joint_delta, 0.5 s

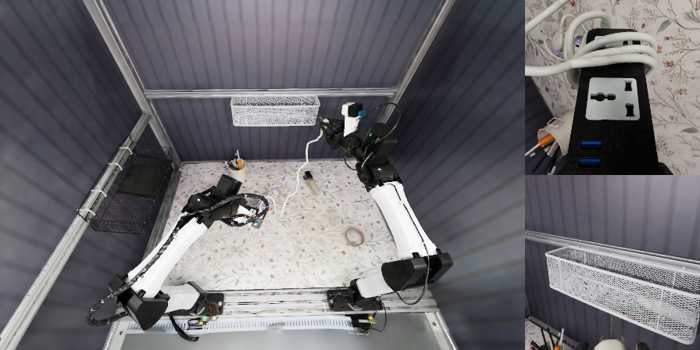R joints 7 89 99 -6 -25 1, 459 -179 508, 85 53 7, 53 -85 0, 29. L joints -33 77 84 -65 0 89, 273 127 261, 44 -29 -85, -72 45 -52, 49. Camera -86 49 912, 63 -1 -78, -2 -100 -1

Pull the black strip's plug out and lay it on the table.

R361346355470457498471 L391463421573194137489
